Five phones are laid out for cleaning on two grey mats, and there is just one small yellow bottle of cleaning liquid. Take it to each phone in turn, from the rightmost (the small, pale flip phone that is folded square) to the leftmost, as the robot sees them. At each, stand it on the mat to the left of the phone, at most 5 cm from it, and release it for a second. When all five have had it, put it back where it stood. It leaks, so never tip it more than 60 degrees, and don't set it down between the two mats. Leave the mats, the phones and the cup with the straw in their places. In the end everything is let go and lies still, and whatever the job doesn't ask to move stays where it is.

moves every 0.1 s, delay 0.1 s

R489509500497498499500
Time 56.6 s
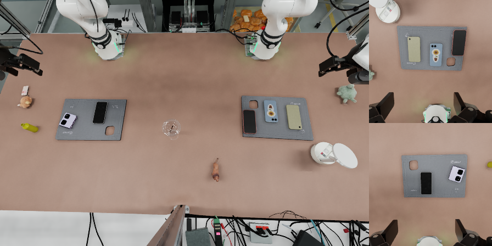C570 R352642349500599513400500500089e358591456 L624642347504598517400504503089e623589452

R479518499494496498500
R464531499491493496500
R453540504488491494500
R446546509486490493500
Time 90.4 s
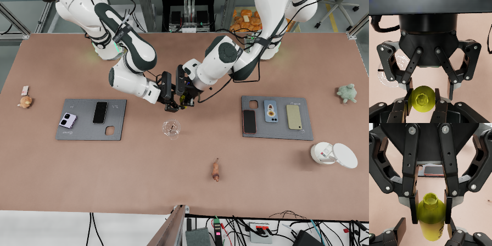C570 R492706352577564502501501400068e379605430 L490697351458591500499500600036e597601433

R496502496 L497498502
R497502498 L499498500
R498502499 L500498499
R499502501 L500498499
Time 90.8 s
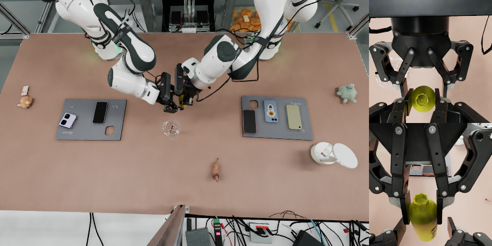C570 R491706351577564500500500400068e379605430 L489697351458591500500500600036e597601433

R500502502
R490493502500500500521 L514500499
R481484501500500500521 L527500500
R472474501500500500520 L546501499
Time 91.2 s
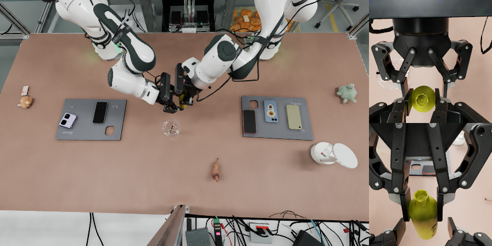C570 R490707350577564500500500400075e379605431 L490697351458591500500500600036e597600434

R466467503501499500508 L560500500500498500490
R468468506 L572499499500493500490
R471472508 L578499500500490500490
R481483509 L580499501500487500490
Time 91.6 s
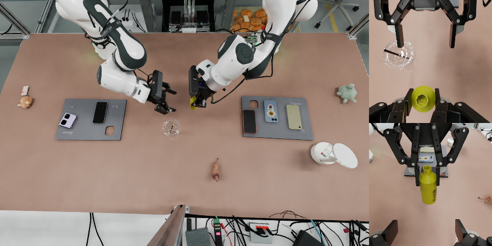C570 R483699349577564499500499400089e375601435 L506697348458591499497500600036e603597438

R489491510 L580499502500487500490
R494496509 L578499502500486500490
R497498508 L577499501500486500490
R497497506 L576499500500486500490
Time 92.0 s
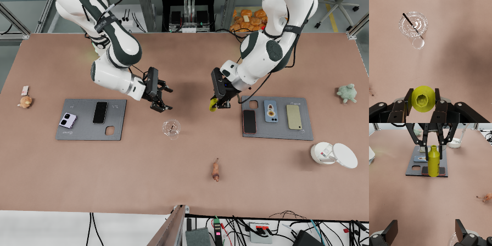C570 R479697350577564499500499400089e374599438 L530697346459591493484500599036e610592447

R498496506 L575499499500486500490
R498496505 L574499499500486501490
R498497503 L573499498500487501490
R498498502 L573501498500487501490
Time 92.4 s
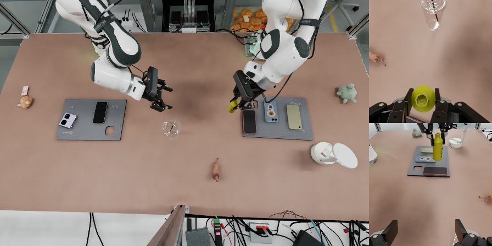C570 R479696351577564501501500400089e374599439 L553697344461591487469500595036e616589454

R499499502 L572503497500487501490
L571508497500486501490
L569512496499486501490
R501502500 L566520496499486500490
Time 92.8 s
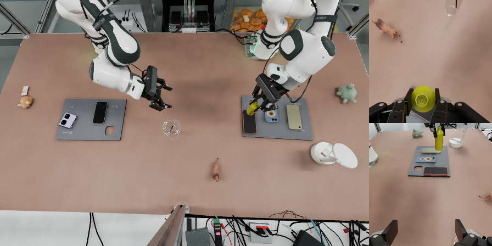C570 R479695351577564501500501400089e374598440 L579700341463591481455500589036e620588458

R500502499 L564527496499487500490
R500502499 L556538496500487501490
R500502498 L549549495500487501490
L534558494500488500490
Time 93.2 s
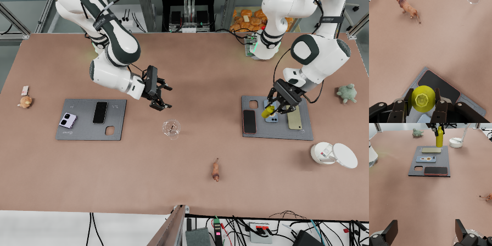C570 R479696351577564501500501400089e374598440 L596707340465590476444500583036e622588457

L521565493501490499490
L509560493501494499490
L501554492501497499490
L497542491
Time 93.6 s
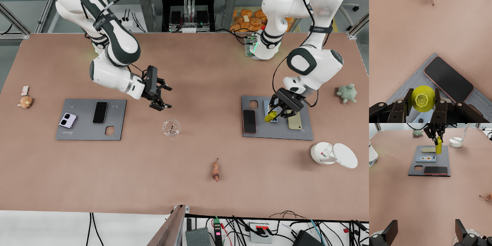C570 R479696351577564501501501400089e374598440 L605724341467591473436500577036e621590448

L494533489
L494524487
L494520486
L494513487
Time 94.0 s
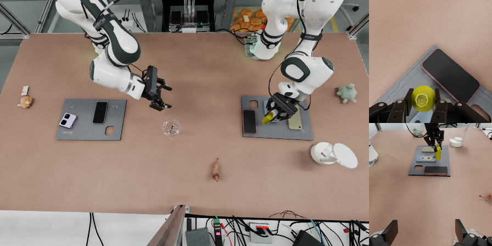C570 R479696351576565501501501400089e374598440 L605734342468591473435500576036e619593440

L494509487
L494505488
L495503488
R501499499 L495503489
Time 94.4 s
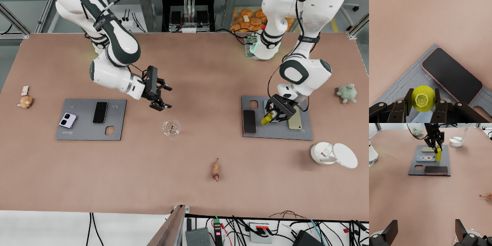C570 R478696351576565501501501400089e374598439 L605736341468591473435500576036e618594437

R501499498 L495503489
R501498498 L496503491
R501498498 L497504493
R501498499 L499503496
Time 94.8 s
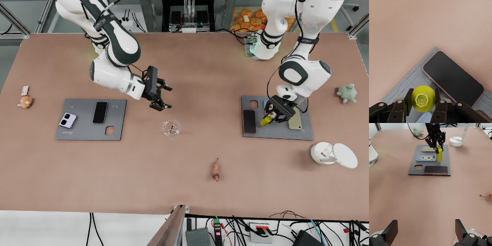C570 R478696351576565501501501400089e374598439 L603736339468591473435500576036e618595436

R501499499 L501501499
hold
L502498501
L501497501
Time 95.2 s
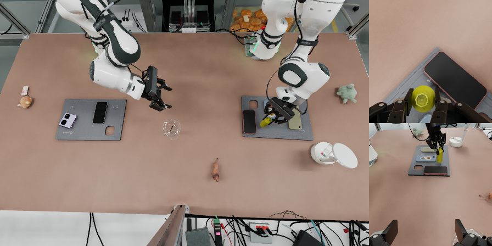C570 R479696351576564501501501400089e374598439 L604737338468591473435500576036e618595434

L499497502
L499498502
L499498502
L499498502
L500498502
L500498502
L500498502
L500498502
L500498502
L500498502
L500499502
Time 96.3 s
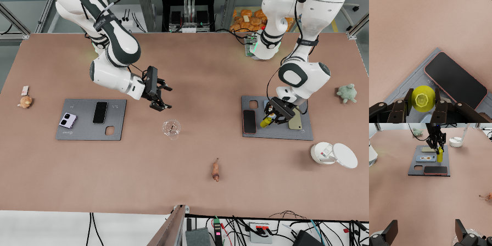C570 R479696351576564501501501400089e374598439 L604737338468591472435501576036e618595435

L500500503
L500500503
L500501503
L500500502
hold
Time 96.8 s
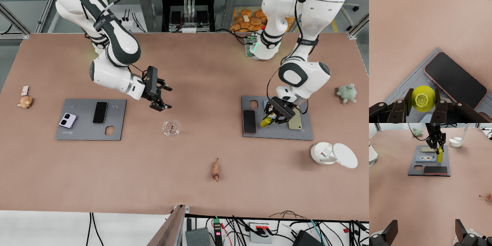C570 R479696351576564501501501400089e374598439 L604737338468591472435501576036e618595435

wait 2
L499505500
L499510499
L499513499
L499516498
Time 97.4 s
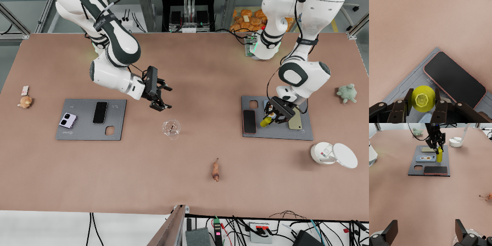C570 R479696351576564501501501400089e374598439 L604737339468590472435500576036e618595435

L500518497
L500520496
L501519495
L501518493
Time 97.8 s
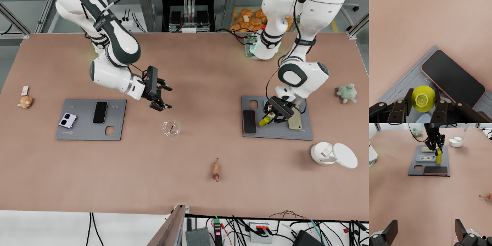C570 R479696351576564501501501400089e374598439 L603739340467590472436500576036e618596434

L501516491
L501514490
L501513489
L501513488
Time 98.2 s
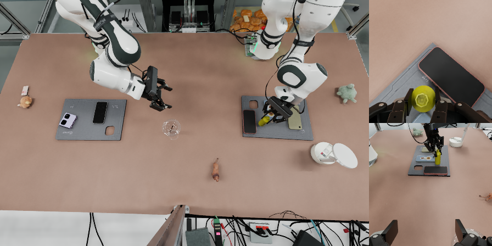C570 R479696351576564501501501400089e374598439 L603741341467590473436499577036e618596433

L502512487
L502511487
L502511487
L502510487
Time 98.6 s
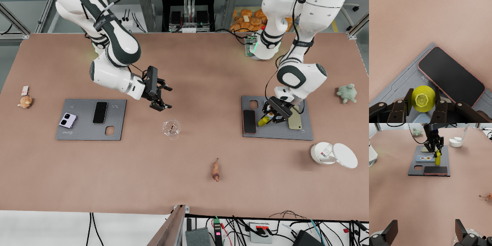C570 R479696351576564501501501400089e374598439 L603742341466590473436499577036e618597432

L502510488
L502510489
L501508492
L501505496
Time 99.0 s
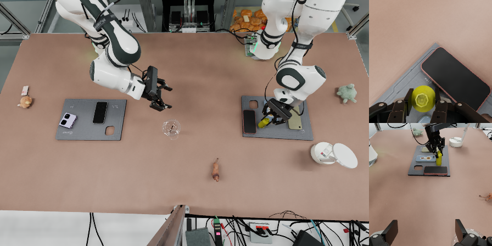C570 R479696351576564501501501400089e374598439 L603743339467591473436500576036e617598430

L501501499
L502502501
L502502502
L501501501501500500536
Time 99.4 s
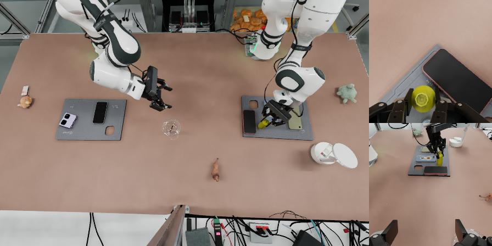C570 R479696351576564501501501400089e374598439 L603744338468590472436500576036e617598429

L501501500501500500536
L501501500501500500536
L500500500500500500529
L499498501500500500517
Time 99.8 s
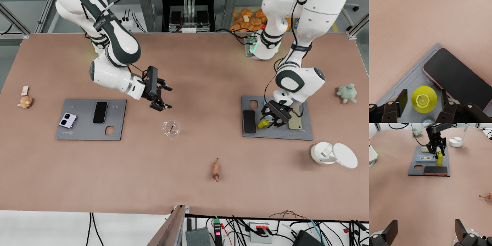C570 R479696351576564501501501400089e374598439 L603745337468591473435500576061e617599428

L499497501500500500505
L498496501
L498496501
L498496502
L498496502
L498496502
L499497502
L499497502
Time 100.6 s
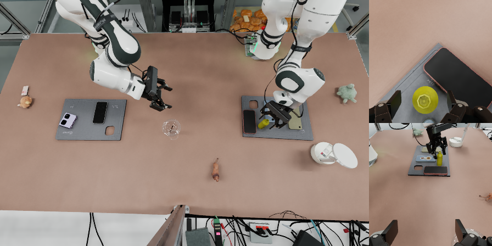C570 R479696351576564501501501400089e374598439 L603745337468591473435500576072e617599428

L499498503
L499498503
L500499504
L500500504
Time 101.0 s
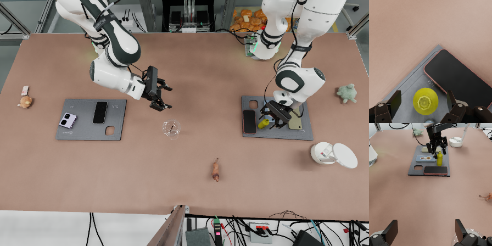C570 R479696351576564501501501400089e374598439 L603744337468590472435501576072e617599428

L501501504
L501501504
L501500503
hold
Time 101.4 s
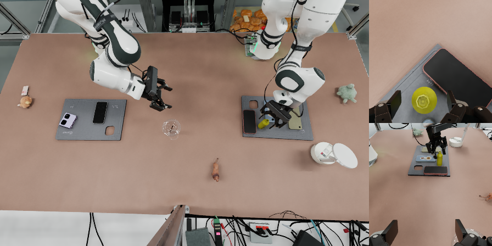C570 R479696351576564501501501400089e374598439 L603744338468591473435500576072e617598428

hold
hold
hold
hold
